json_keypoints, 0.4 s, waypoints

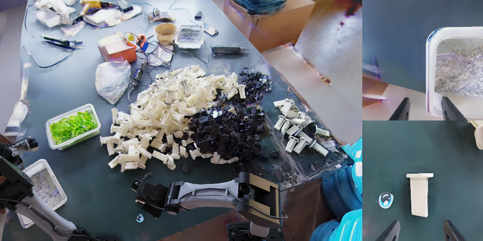R 140 76 68, 26 39 -88, 83 -56 0, 57. L 322 620 107, 3 2 -100, -81 -58 -4, 42. Camera -96 -35 944, 57 -3 -82, -8 -100 -2
{"right": {"points": [108.1, 28.8, 174.1, 107.6, 97.1, 68.1, 171.6, 54.2, 68.2]}, "left": {"points": [317.9, 617.5, 226.6, 296.2, 602.3, 105.5, 346.9, 638.4, 107.9]}}

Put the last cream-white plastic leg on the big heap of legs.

{"right": {"points": [103.2, 28.7, 178.3, 103.2, 98.1, 72.8, 168.4, 54.5, 73.4]}, "left": {"points": [317.8, 617.4, 226.7, 296.3, 602.3, 105.6, 346.6, 638.2, 108.0]}}
